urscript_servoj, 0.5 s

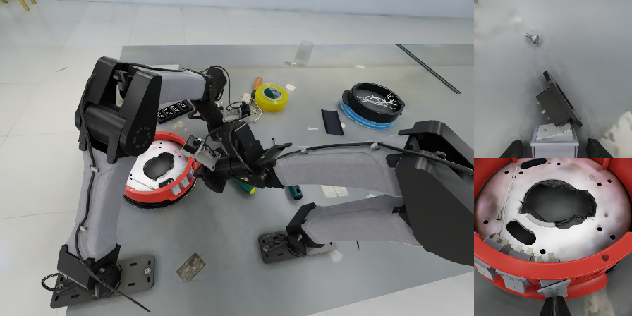R joints 38 71 24 3 -18 -17, 212 9 67, 35 67 -65, 89 -47 -1, 3. L joints -34 132 103 -44 22 51, 384 -103 19, 0 -45 -89, -100 -2 1, 52. Camera -80 1 555, 55 -18 -81, -19 -98 9
servoj([0.6628, 1.2310, 0.4256, 0.0532, -0.3112, -0.2923]) # right
rq_move(246) # right
servoj([-0.5931, 2.3051, 1.8016, -0.7740, 0.3889, 0.8930]) # left
rq_move(111) # left

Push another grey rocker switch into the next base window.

servoj([0.6741, 1.2402, 0.4277, 0.0532, -0.2893, -0.2713]) # right
rq_move(247) # right
